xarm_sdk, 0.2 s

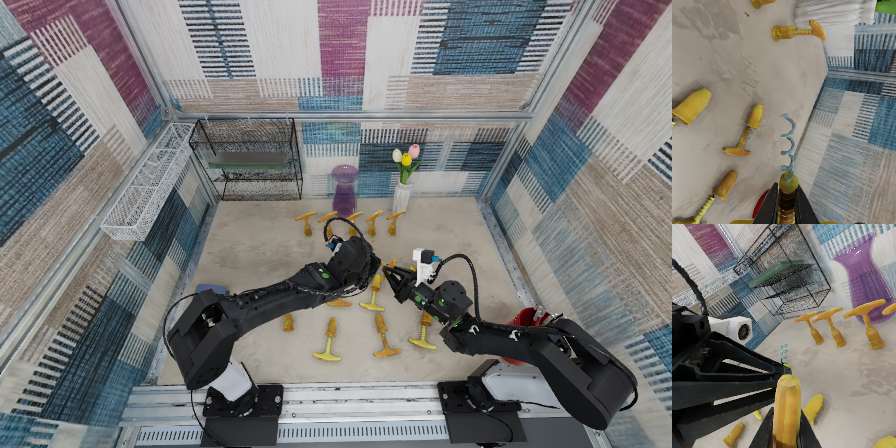R 282 -82 195, 71 71 -2, 58 -60 -55, 12. L 305 -54 199, 58 -60 -56, 39 -40 83, 10. Camera -113 60 883, 63 0 -78, -1 -100 -1
right.set_servo_cartesian([282.2, -81.8, 194.6, -91.6, -56.9, -43.8])
right.set_gripper_position(111)
left.set_servo_cartesian([304.6, -53.6, 199.5, 124.0, 0.0, 44.1])
left.set_gripper_position(94)

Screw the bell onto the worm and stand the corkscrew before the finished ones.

right.set_servo_cartesian([282.4, -82.0, 194.6, -91.6, -56.9, -43.9])
right.set_gripper_position(0)
left.set_servo_cartesian([302.7, -53.1, 198.3, 124.5, 0.3, 43.4])
left.set_gripper_position(331)
